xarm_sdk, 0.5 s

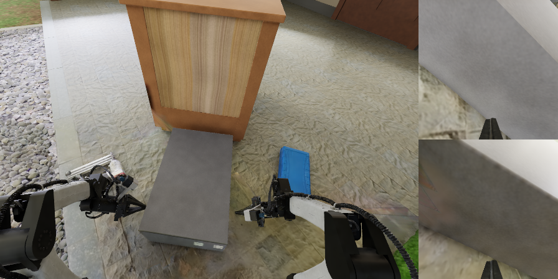R 253 -166 80, 6 91 -41, 90 12 41, 0. L 281 199 73, 4 -92 -40, -79 -27 55, 0. Camera 27 -6 789, 63 -7 -77, -3 -100 6
right.set_servo_cartesian([252.5, -166.4, 80.1, 134.5, -54.6, 137.6])
right.set_gripper_position(0)
left.set_servo_cartesian([280.5, 198.7, 73.3, 126.1, -47.2, -25.7])
left.set_gripper_position(0)

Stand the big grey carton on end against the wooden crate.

right.set_servo_cartesian([246.1, -154.0, 70.9, 129.3, -53.6, 146.1])
left.set_servo_cartesian([297.2, 189.2, 68.7, 121.7, -48.3, -22.8])
